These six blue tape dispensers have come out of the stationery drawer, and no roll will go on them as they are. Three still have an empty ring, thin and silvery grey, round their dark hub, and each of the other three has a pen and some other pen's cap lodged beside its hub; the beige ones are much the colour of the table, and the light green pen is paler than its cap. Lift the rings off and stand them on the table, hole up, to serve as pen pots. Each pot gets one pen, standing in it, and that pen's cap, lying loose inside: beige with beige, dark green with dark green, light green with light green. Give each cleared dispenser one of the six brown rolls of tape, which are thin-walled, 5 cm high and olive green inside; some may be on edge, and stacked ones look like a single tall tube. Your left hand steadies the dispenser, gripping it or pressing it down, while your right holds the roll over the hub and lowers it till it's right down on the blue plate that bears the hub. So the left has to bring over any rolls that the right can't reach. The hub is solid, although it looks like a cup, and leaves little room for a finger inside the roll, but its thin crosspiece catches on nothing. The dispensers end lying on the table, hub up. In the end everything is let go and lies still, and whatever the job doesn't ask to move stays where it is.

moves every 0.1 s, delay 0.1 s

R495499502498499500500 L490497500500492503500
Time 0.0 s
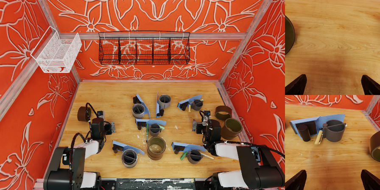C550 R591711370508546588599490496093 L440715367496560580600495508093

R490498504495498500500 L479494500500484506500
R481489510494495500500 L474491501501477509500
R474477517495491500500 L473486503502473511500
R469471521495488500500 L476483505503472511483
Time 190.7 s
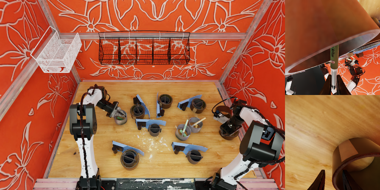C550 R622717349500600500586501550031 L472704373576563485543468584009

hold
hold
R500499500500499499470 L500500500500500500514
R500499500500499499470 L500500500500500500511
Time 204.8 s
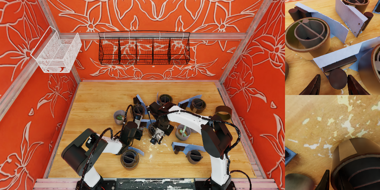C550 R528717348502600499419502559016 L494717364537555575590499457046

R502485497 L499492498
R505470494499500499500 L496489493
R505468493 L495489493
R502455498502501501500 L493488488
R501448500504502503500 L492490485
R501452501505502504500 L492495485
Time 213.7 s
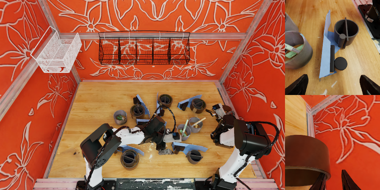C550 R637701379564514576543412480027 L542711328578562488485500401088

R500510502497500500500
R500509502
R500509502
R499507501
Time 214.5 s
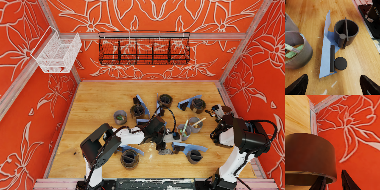C550 R637704379564516575543411483027 L542711328578562488485500401088

hold
R500500500500500500473
R500500500500500500473
R500500500500500500491
R500500500500500501494
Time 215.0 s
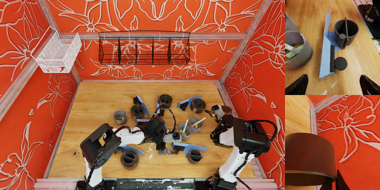C550 R637704379564516575543411483007 L542711328578562488485500401088

R500500500500500501494
R500500500500500500494
R499495499497500501494
R498490497494500502494
R495480492491498505494
R491471488491497508494
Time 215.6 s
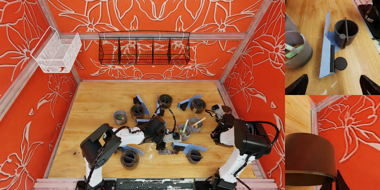C550 R637702378564521574544411487006 L542711328578562488485500401088

R485469482489495513494
R480476476486494517494
R483495479485495516494
R481503476483495517494
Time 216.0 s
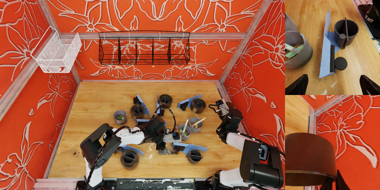C550 R633685374558528577552415492006 L542711328578562488485500401088

R478506473482495518494
R480501474486496516494
R477490471488496516495
R475490468487496518494
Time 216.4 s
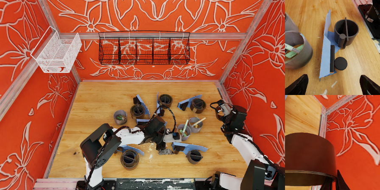C550 R628683368549545575563423505006 L542711328578562488485500401088

R471494463483496520494
R469496460482497521495
R468503458479498522495
R467509456477499522494
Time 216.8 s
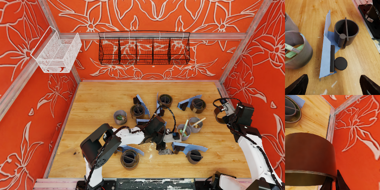C550 R622677361540559571573434514006 L542711328578562488485500401088

R466511456476500521495 L500499501
R465511455476501521494
R466511454475503520494 L507502500
R467512454474505519495 L513506499
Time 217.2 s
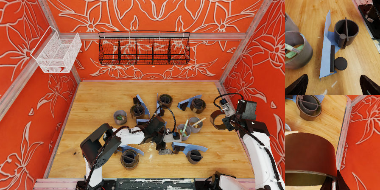C550 R614676352527576559584451525006 L542711328578562488485500401088

R467514453473506517495 L516510498
R466514451473508516495 L516512498
R466514449473509515495 L514509501
R466513448473511514495 L514506502501498498500
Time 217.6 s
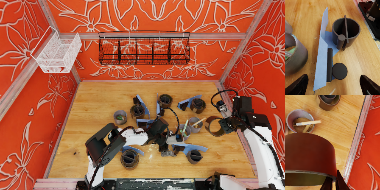C550 R603677341515591538591472530006 L546715326576563486484498401088

R466515448473513513495 L513503503502498497500
R466517447474514512495 L512502503502499497500
R475514455478513509495 L509501503
R477517456478513507495 L507499504
